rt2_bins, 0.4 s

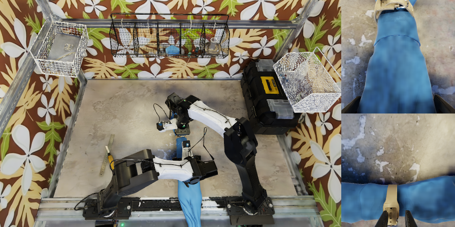R 329 -8 74, 0 11 -99, 99 10 1, 19. L 211 -34 31, 67 8 -74, 10 -100 -2, 83. Camera -118 50 943, 54 -2 -84, -1 -100 1

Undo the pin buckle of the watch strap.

0 128 128 128 128 128 128 237 128 128 128 128 128 128 137
